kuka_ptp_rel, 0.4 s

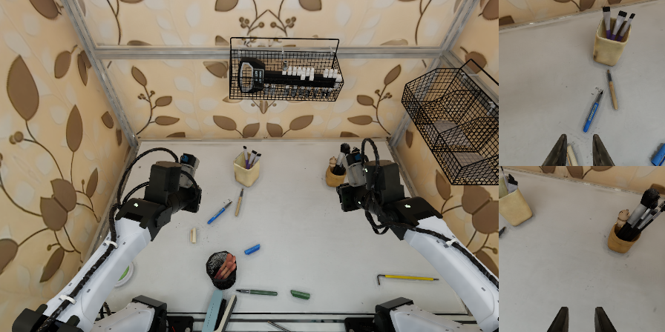R joints 16 63 54 -32 1 1, 322 -215 222, 73 20 -65, 26 -96 0, 23. L joints -15 61 53 -32 0 0, 319 214 222, 73 -21 -65, -28 -96 0, 23. Camera -141 44 857, 66 1 -75, 1 -100 -1

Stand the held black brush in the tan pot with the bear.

R: PTP_REL {A1 -0.03, A2 0.01, A3 0.04, A4 0.14, A5 -0.10, A6 -0.24}
R: GRIP(23.0)
L: GRIP(23.2)
